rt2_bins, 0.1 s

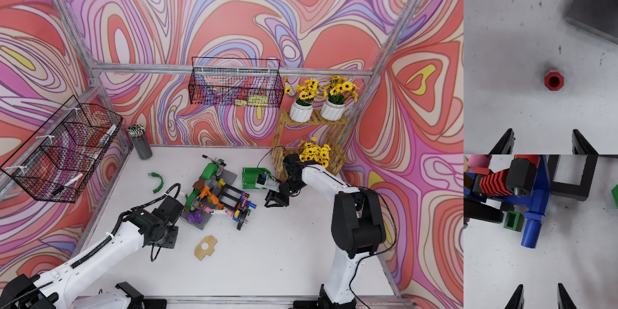R 355 -149 85, -3 55 -84, 96 -23 -18, 28. L 205 239 83, 29 13 -95, -6 -99 -15, 50. Camera -90 15 818, 70 -1 -72, 0 -100 2

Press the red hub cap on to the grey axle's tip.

0 128 128 128 128 128 128 180 132 129 126 123 128 132 125
